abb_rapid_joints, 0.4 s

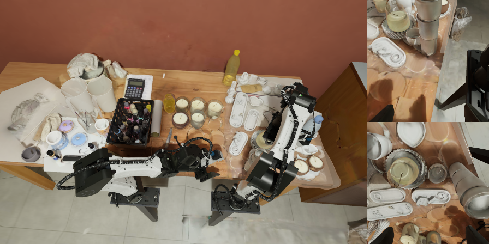R joints -26 84 90 -91 1 94, 227 -336 231, 7 -5 -100, -86 51 -9, 79. L joints -67 69 29 8 8 5, 118 -114 131, 21 -82 -53, -97 -24 0, 77. Camera -191 6 968, 52 2 -85, 6 -100 1
T_ROB_R: MoveAbsJ [-25.9,84.3,90.1,-90.6,0.9,94.3], vmax, fine, tool0;
T_ROB_R: g_MoveTo 79.2;
T_ROB_L: MoveAbsJ [-66.6,68.7,28.7,7.7,7.9,4.6], vmax, fine, tool0;
T_ROB_L: g_MoveTo 76.9;

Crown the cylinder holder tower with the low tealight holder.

T_ROB_R: MoveAbsJ [-25.7,84.0,89.9,-90.3,0.6,94.3], vmax, fine, tool0;
T_ROB_R: g_MoveTo 79.6;
T_ROB_L: g_MoveTo 77.6;
